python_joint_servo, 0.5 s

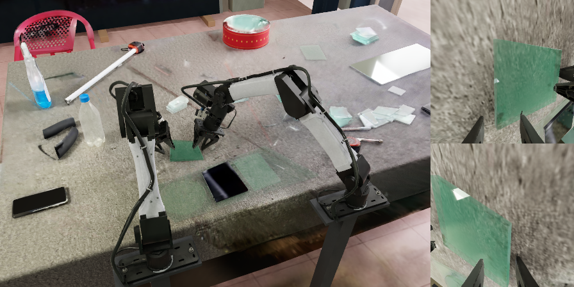R joints 36 139 111 -45 -21 41, 399 61 21, 2 46 -89, -2 -88 -47, 31. L joints -7 129 99 -61 29 8, 410 171 31, -8 -47 -88, -22 -85 47, 34. Camera -571 351 891, 72 -26 -65, -34 -94 0
right.servo_j([0.622, 2.420, 1.938, -0.784, -0.363, 0.708])
right.gripper.move(0.031)
left.servo_j([-0.117, 2.258, 1.721, -1.066, 0.503, 0.138])
left.gripper.move(0.034)

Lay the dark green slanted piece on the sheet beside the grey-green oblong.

right.servo_j([0.628, 2.423, 1.945, -0.784, -0.337, 0.710])
right.gripper.move(0.030)
left.servo_j([-0.135, 2.295, 1.744, -1.048, 0.496, 0.153])
left.gripper.move(0.033)
